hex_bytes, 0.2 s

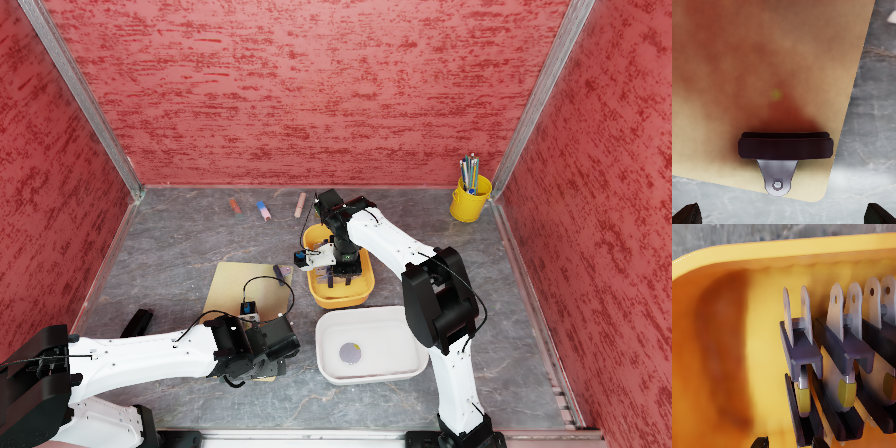R 20 793 502, -5 99 13, -10 -13 99, 18. L -166 820 287, -4 95 30, 99 0 14, 78. Camera 888, 0 77 63, 100 0 0

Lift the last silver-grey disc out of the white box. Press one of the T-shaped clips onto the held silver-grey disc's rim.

78D58578583D827B635B180080080080080080020B
